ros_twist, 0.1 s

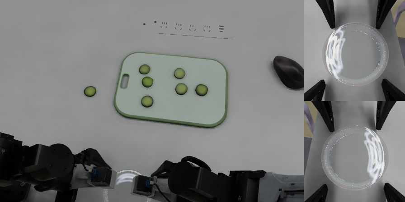R 15 -60 17, 0 68 -73, 100 0 0, 90. L 17 57 19, 1 -69 -73, -100 -2 0, 90. Camera -98 -79 723, 44 7 -89, 14 -99 -1

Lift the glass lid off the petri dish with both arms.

right_twist: {linear: {x: 0.000, y: 0.000, z: 0.000}, angular: {x: 0.00, y: 0.00, z: 0.00}}
right_gripper: {position: 0.090}
left_twist: {linear: {x: 0.004, y: 0.000, z: -0.003}, angular: {x: 0.00, y: 0.00, z: 0.00}}
left_gripper: {position: 0.090}
